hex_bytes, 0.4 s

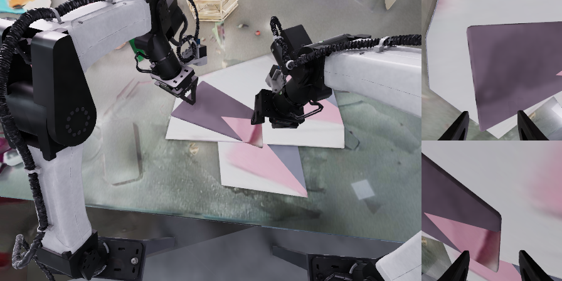R 112 512 255, -29 96 2, 96 29 -5, 54. L -94 510 335, 25 95 -18, 74 -30 -60, 54. Camera 556, -4 93 38, 100 5 0

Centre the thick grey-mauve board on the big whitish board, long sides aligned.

8087FF7FB80080080069A8058028037FE80980A69F
